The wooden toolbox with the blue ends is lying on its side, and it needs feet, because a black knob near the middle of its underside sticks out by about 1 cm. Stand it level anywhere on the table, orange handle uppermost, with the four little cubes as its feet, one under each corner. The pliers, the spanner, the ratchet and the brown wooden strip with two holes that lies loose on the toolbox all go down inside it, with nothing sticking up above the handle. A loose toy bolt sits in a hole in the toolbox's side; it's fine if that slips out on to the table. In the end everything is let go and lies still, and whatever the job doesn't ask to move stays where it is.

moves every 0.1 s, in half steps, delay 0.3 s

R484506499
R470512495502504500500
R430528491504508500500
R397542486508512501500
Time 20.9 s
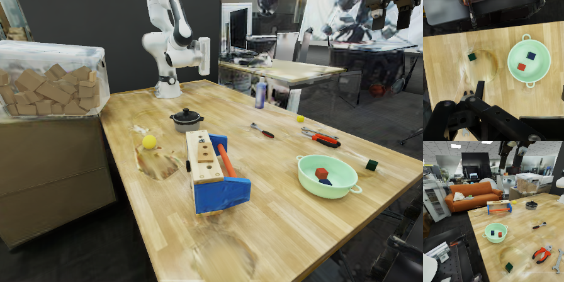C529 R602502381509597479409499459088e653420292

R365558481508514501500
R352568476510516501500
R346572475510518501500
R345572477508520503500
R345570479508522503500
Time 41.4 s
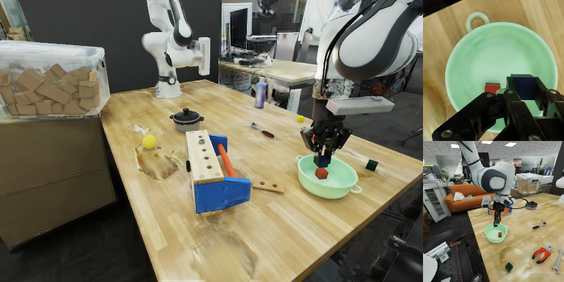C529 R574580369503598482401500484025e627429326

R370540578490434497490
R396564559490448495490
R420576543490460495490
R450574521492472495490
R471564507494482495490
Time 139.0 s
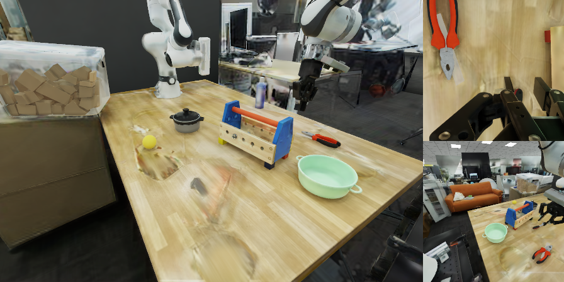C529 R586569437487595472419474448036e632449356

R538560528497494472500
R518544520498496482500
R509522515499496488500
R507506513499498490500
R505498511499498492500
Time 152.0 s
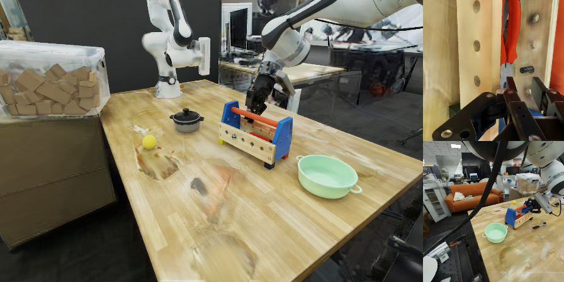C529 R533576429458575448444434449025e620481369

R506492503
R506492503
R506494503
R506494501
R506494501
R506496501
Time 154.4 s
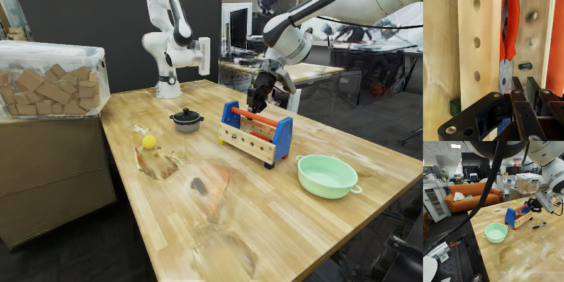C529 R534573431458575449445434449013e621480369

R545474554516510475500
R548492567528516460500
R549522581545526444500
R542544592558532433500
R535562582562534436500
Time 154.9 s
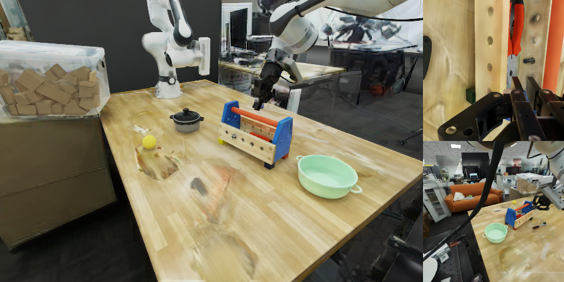C529 R543567439462580453440440447013e622477369

R530570569558532441500
R524572544544526460534
R519572530530518475534
R515560515517512488531
R507550511511508495522
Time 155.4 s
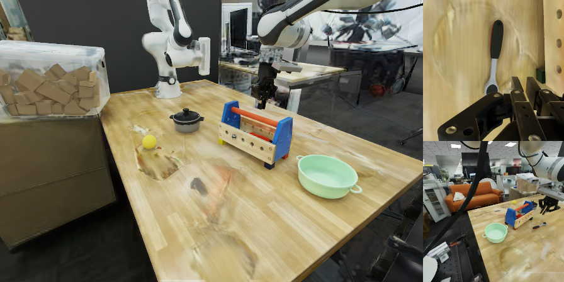C529 R551574455492599488416487447014e613473363

R499536506506506501512
R494526503506504501500
R488520499504504502500
R488518499
R486518499
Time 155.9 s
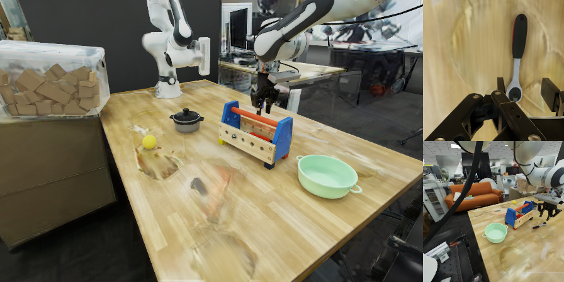C529 R555581458501600497413500450047e610474362

R486518499
R488516497
R490512495
R494506497
hold
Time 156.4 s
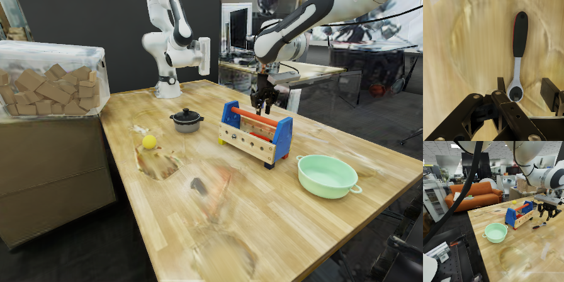C529 R554583459501600499413500451047e609474362

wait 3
R502506500
R502514500
R502536500
R504554500
R504568500
R502572502500502500500
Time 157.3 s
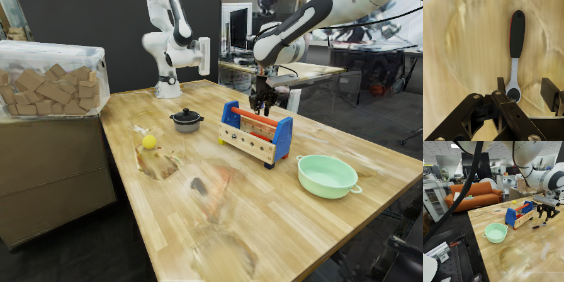C529 R553585458500600499412500452047e609475362

R502562502
R500552504
R497536506
R497526508
R495516510
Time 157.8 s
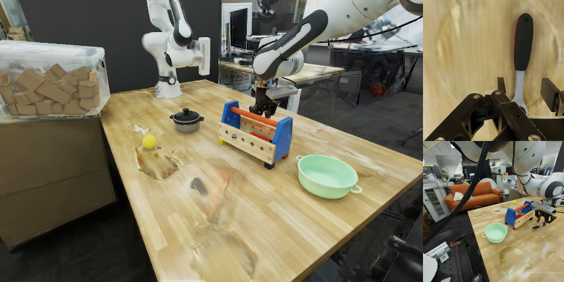C529 R554596457501600499412500452047e608480363

R495510510
R495506510
R495504510
R497504510
R497504508
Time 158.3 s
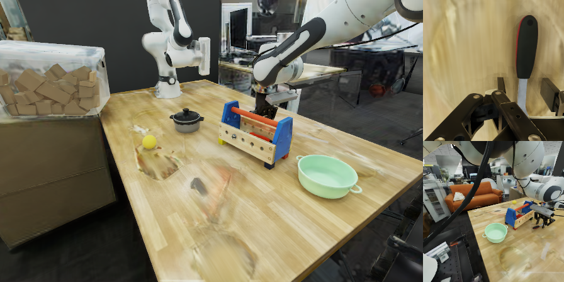C529 R554600456501600499412500452047e608482364

R497506508
R499504506
R500504502500500500460
R500500500500500500460
R500498498500500500460
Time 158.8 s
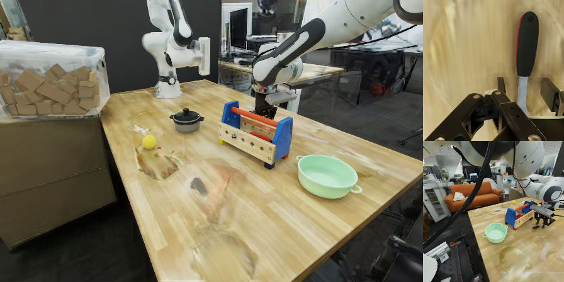C529 R554600457500600499412500452047e608483364

R500498498500500500467
R500498498500500500476
R502498498500500500486
R502498498500500500491
R502498498500500500491
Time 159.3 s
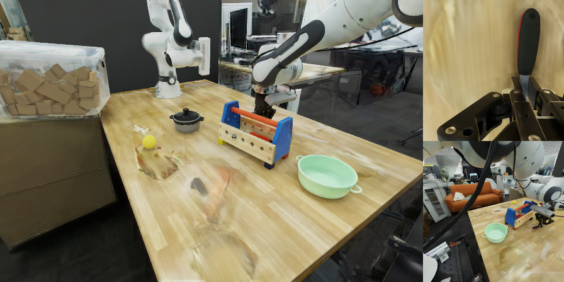C529 R554601458500600500412500452012e608484364

R502498498500500500491
hold
hold
hold
hold
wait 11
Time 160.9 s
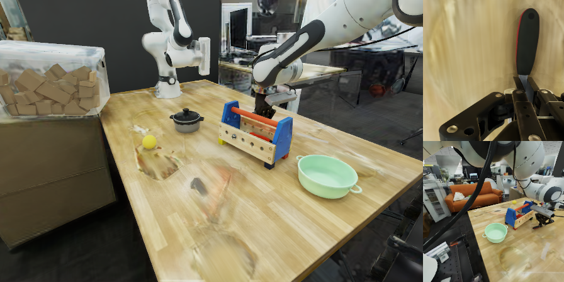C529 R554601458500600500412500453010e608484364

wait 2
R500490498
R500482496
R503456490498498502491
R503434484496498504491
R499400472491494511491
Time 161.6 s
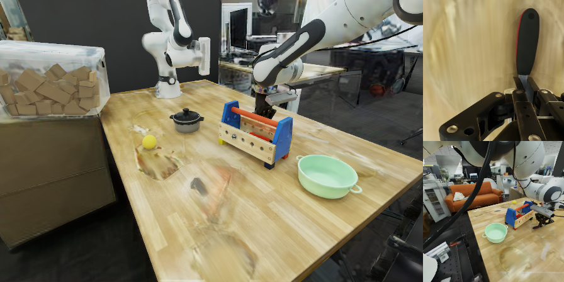C529 R554600457500600500412500453010e608482364

R498376460484492519491
R494358435475486534491
R490350415466482545491
R488354392458476560491
R485362378455472572491
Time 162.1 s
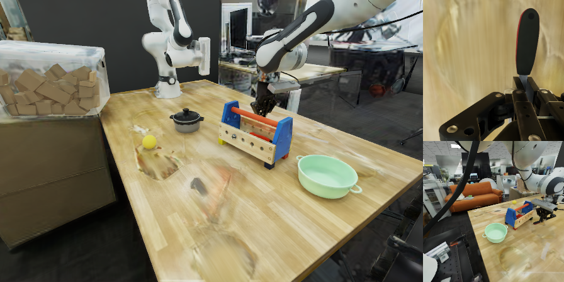C529 R552587456494600498413494451010e612473362

R483402382459474572491
R484436392463476569491
R482492416475482552491
R478530440482488539491
R474544459490494525491
